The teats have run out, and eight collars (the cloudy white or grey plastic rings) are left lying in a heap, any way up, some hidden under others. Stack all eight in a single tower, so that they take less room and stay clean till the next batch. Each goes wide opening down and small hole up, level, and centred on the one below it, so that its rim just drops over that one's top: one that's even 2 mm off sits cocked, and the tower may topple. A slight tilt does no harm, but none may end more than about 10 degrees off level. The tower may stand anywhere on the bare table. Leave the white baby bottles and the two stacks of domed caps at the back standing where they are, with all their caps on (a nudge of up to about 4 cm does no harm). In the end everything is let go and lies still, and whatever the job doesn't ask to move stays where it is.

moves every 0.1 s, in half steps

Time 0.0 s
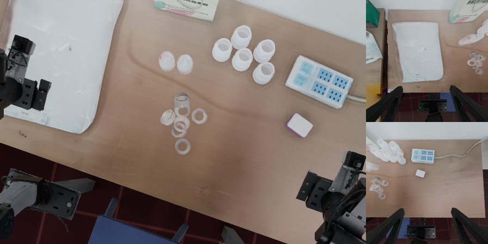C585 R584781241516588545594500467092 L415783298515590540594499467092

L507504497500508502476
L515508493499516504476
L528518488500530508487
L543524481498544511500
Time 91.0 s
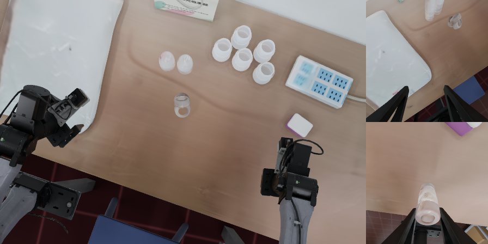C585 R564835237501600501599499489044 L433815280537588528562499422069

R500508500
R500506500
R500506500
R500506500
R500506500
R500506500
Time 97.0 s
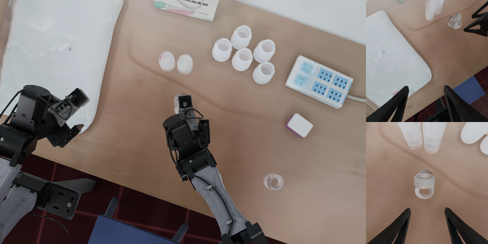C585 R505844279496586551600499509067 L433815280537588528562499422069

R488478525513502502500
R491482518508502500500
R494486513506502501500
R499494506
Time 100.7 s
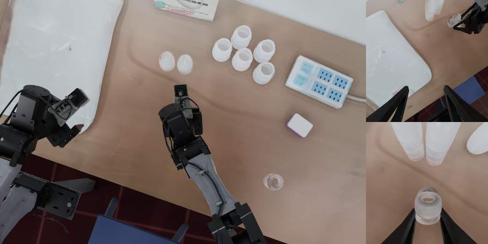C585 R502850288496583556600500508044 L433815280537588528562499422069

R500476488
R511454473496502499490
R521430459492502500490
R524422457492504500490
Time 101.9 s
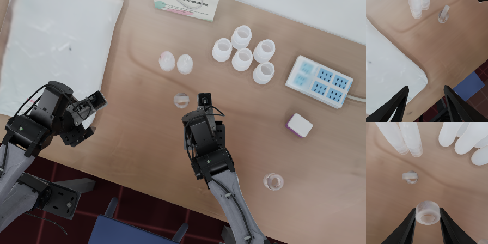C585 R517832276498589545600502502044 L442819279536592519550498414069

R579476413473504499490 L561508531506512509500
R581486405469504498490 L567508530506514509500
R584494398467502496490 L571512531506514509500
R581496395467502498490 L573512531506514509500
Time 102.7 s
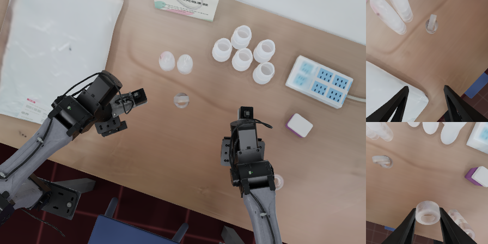C585 R538825263500595531600502494044 L462824284531594511534500406069

R566500398467500500490 L578518526504514509500
R571500394467502500490 L585526526504516511500
R567504393465500501490 L581526527504518511500
R557508395466498503490 L576526526504518511500
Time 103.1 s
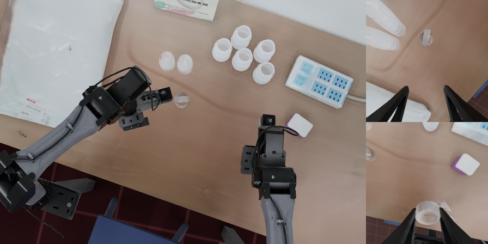C585 R552824255502597522599501490044 L477829287528596508524501403069

R552510398464498503490 L574530524502520512500
R546510399464500505490 L573536520503522514500
R539510405466500505490 L562538514501522516500
R524510416469498506490 L548538507499522516500
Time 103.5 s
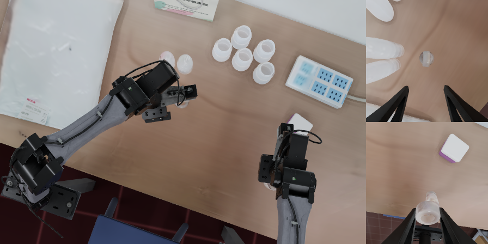C585 R562825248502599512599499487044 L491833292527596506514502401069

R510510427473496505490 L535534503499520516500
R502510435475496507490 L523532502497518517500
R499512441477498507490 L516530499497514517500
R497512444479500506490 L509528496497512517500
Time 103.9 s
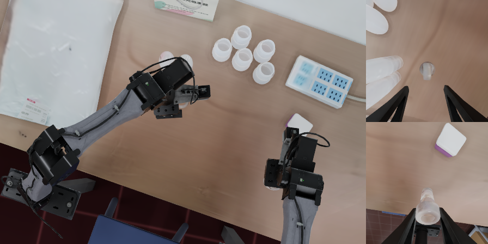C585 R565825245502600509599499488044 L497836293526597504507503400069

R494512446479500506490 L501524494497510517500
R490512449479500506490 L499522494497510517500
R488514449479500506490 L497522494497510517500
R486516450479500506490 L499524494497510515500
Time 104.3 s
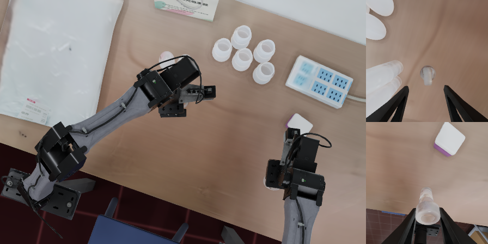C585 R566825244502600509599499488044 L501837294524597503502503400069

R486516450481500506490 L498526492497510517500
R487518452481500506490 L498526492497510517500
R487518452481500506490 L494524491499508515500
R487514454481500506490 L488522490499506515500
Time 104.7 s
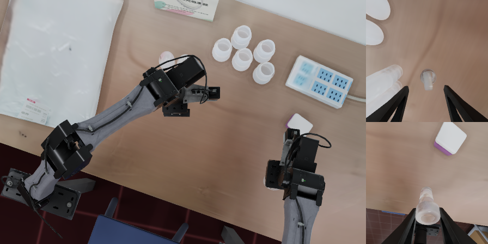C585 R566826244502600508599499488044 L503838294523597502499503400069

R487514454481500506490 L484520491498504513500
R487514454481500506490 L484518491496502513500
R488512458483500505490 L484518491496502513500
R492506467487500505490 L484518491496502513500
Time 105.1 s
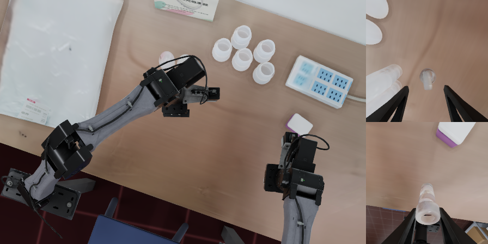C585 R565827240500600502599500488044 L502839294521598502499502400069

R494500479492500502490 L487516494498502511500
R496498489 L491512496500502508500
R499498496 L496504499
hold
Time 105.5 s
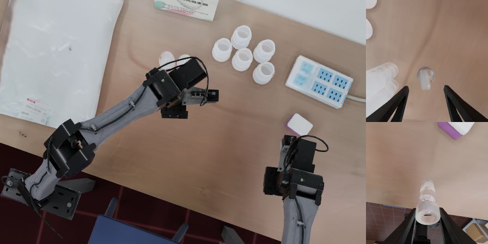C585 R564828238500600499599500488044 L501841293517599501498501400069

hold
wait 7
R500492502 L500494500
R500486502 L500488500
R500474502 L498474498
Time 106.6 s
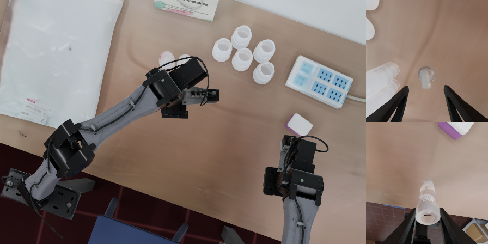C585 R564827238500600499599500488044 L501840293517599501497502400069

R500464502 L496462499
R503462506 L493454497502492498500
R503466507 L493450495503484495500
R503482504 L490452492507470493500
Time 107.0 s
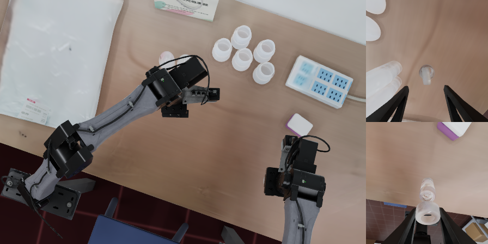C585 R564824238500600499599500488044 L501837293516599502500502400069

R501496504 L494442491511458486500
R501508506 L496444489515450481500
R501518506 L503448493520444476500
R503520507 L511460502521440473500
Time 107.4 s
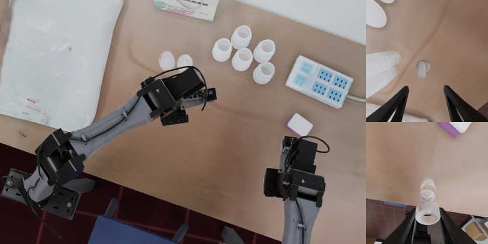C585 R564825237499600497599500488044 L499834290516598507516505401069

R504518511 L513472506523438471500
R505510517508502498490 L516476507523438471500
R505508515508500498490 L516472509524438469500
R505504515508500498490 L520466510526438466500
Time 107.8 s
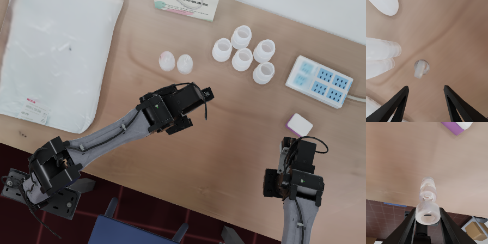C585 R564827236499600497599501488044 L499837287517596520543511410069

R503502516508500498490 L518464511526438466500
R503502516508500498490 L516464511526436466500
R503502514506500499490 L514466509526436466500
R502502512 L512468510526436466500
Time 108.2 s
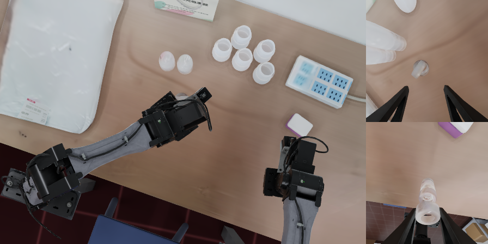C585 R564827237500600499599500488044 L500839285516593533564515425069

R502502508 L510466510526436466500
R501502506 L508464511528434466500
L506466511528434466500
L504472511526434466500
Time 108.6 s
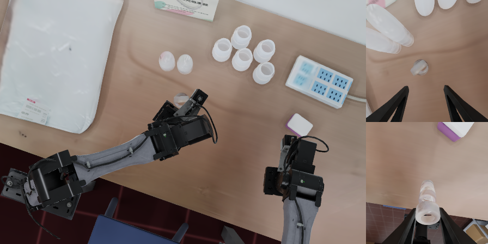C585 R564827238500600500599500488044 L502838283514589544580516443069

L501482514526436468500
L498494519525436471500
L496504521524440475500
L496510521519450480500
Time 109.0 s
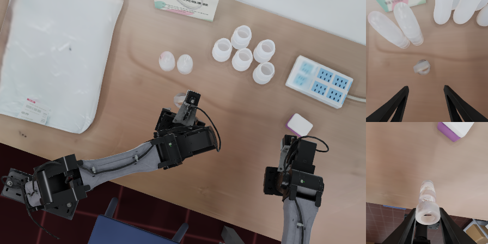C585 R564827238500600500599500488044 L502839283508583556594512469069

L498506523519452480500
L500498522520452478500
L502492520521456480500
L497492517519460484500
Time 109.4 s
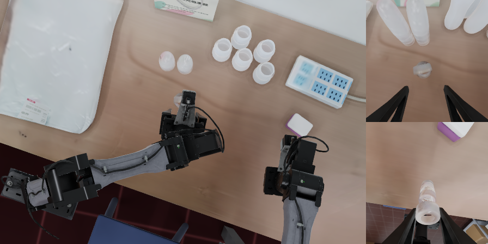C585 R564827238500600500599500488044 L503841285503579561599506487069

L493494516516464487500
L491492514514472489500
L490490512511480494500
L490488510511486496500
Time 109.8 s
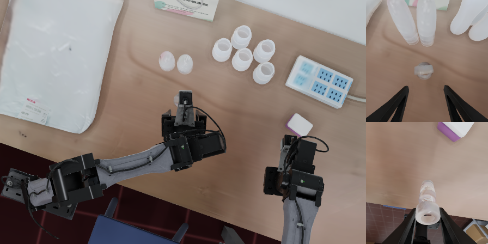C585 R564827238500600500599500488044 L503842285500577563600502498069

L494488509510490498500
L494488509510492498500
L494488509508494498500
L493490507508494498500
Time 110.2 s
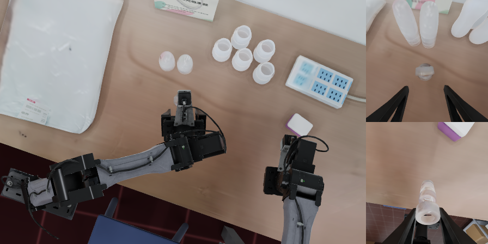C585 R564827238500600500599500488044 L502841286498576565600502500069

L495492505506496499500
L496494503
hold
hold
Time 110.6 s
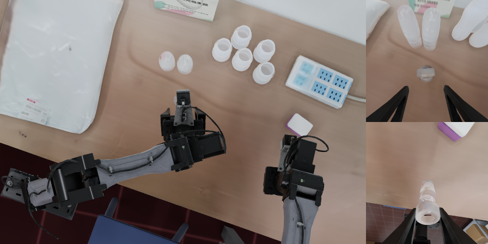C585 R564827238500600500599500488044 L502841287498574567600501502069

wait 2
R500504498 L499508506
R500510498 L499514515498498500500
R500516498 L498522523
R500522498498500498490 L499530529
R500518500 L501530526498498500500
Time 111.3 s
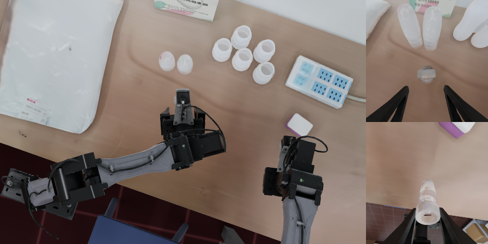C585 R564829238499600498599500488044 L501842288496574567600502503069

R501516504 L501530526
R503514504 L503528524498498498500
R503514504 L507526523
R502512502 L506524519
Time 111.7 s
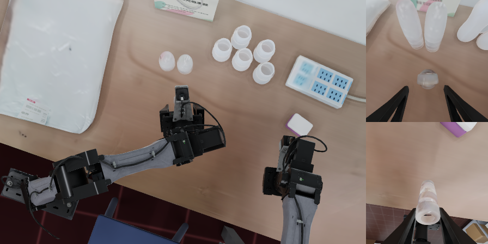C585 R564830238499600498599500488044 L501844290495574567600502505069

R502512502 L506524519
R502510502 L506524521
R502510502 L506524521
R503508504 L504526520
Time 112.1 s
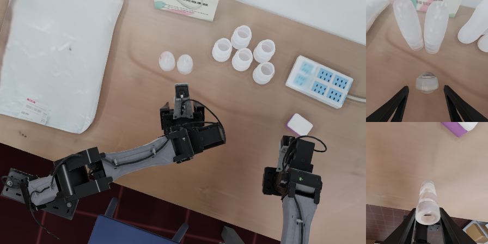C585 R564831238499600498599500488044 L501845292495574567600501506069

R502508502 L503526516
R502506502 L505524513
R502506502 L502522510
R502504502 L502522510
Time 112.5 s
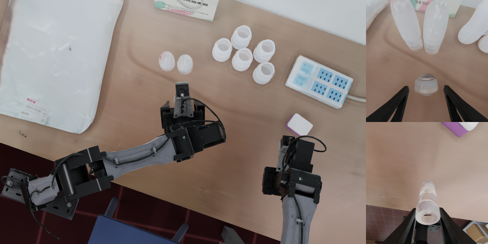C585 R564832238499600499599500488044 L502846293495574567600501506069

R502504502 L500522508
L500520508
L499520506
L498516502
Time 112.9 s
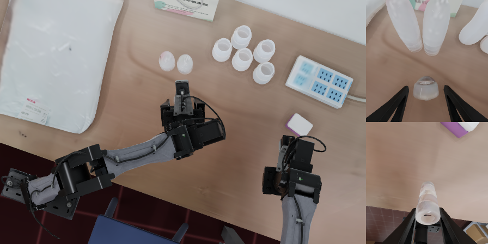C585 R564832238500600499599500488044 L501847294496574567600501505069

L502512498
L501506496
hold
hold
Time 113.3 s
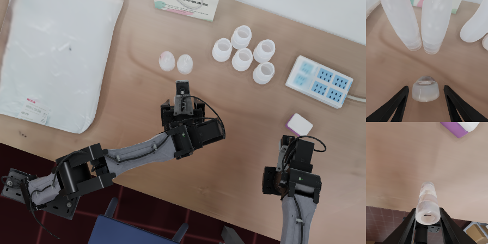C585 R564832238500600499599500488044 L502848294496575566600501505069

hold
hold
R502500498500500498517 L500498500498498500464
R502500498500500498517 L500498500498498500464
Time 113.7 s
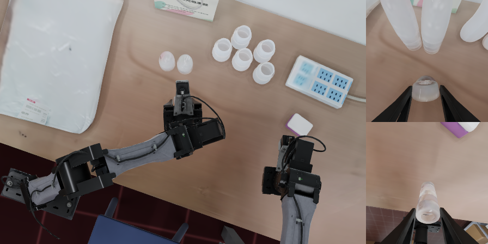C585 R564832238500600499599500488053 L502848294496575566600501504049

R502500498500500500512 L500498500500498500480
L502496500500498500490
L502496500500498500490
L502496500500498500490
R500488500 L502488498
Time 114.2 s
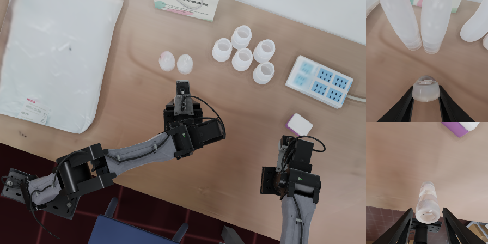C585 R564832238500600499599500488059 L502849294496575566600502504044

R500478500 L501480494
R496456501501502506500 L501460484500508500490
R490434502502502512500 L501440475500516500490
R480416502507504523500 L501418463500532500490
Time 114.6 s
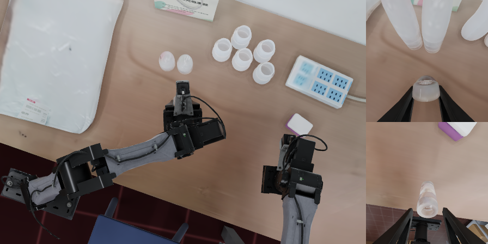C585 R564828239499600500599501488059 L501848293495576565600504503044

R467412496506506533500 L501396453500546498490
R455428488506506542500 L500392449500556498490
R444438486507504547500 L505402454499560496490
R436446486510502549500 L510422455499564496490
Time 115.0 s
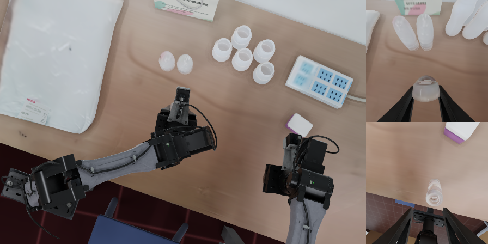C585 R561821239484599503597516483059 L499836286508578562598506480044

R433446491512502551500 L511434453499566496490
R428440498516502550513 L515432450499566496490
R427438500518502550513 L518422448500566492490
R425436500520502549507 L518416446500568490490
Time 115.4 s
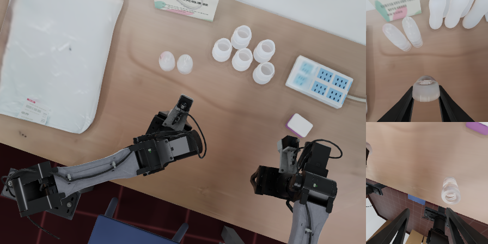C585 R554818239467594506592533481071 L498831281520581556590508456044

R424434498520504549500 L513418442500568490490
R422436497518504550500 L512418438500568492490
R422440495514506552500 L510420437500568492490
R417444492512506553500 L505424434499568494490
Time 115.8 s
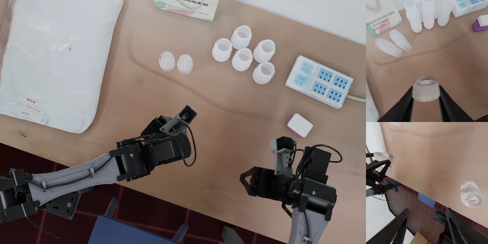C585 R546812240451586515584551484071 L499822274536581546574505432044

R417444492511506555500 L499426431499568496490
R415442494513506555500 L496426429497568496490
R416438498515506554500 L496422429497568494490
R419438502517508554500 L498412429498570492490
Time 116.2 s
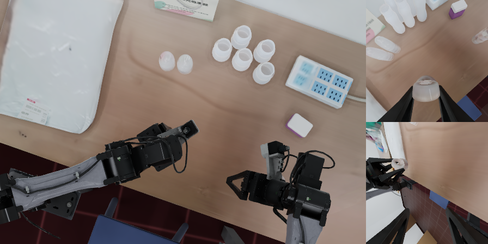C585 R534807239433572519569570482071 L497815265544585529548505412044

R422436507519508553500 L501404433498570488490
R424436509521508553500 L499402433498570488490
R427434512521508553500 L497406433498568488490
R431432511522506553500 L492412436498568490490
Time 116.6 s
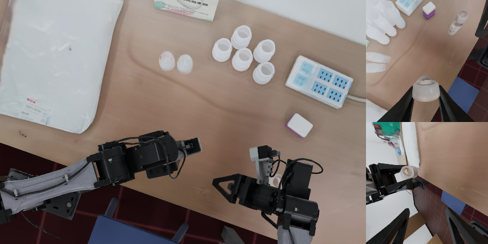C585 R524803238421556525553583481071 L498807256550586512520502402044

R436430515522506553500 L488416439498568490490
R436430515522506553500 L489420441496568491490
R436430515522506553500 L489428441496568491490
R434428519524504552500 L489440443495568493490
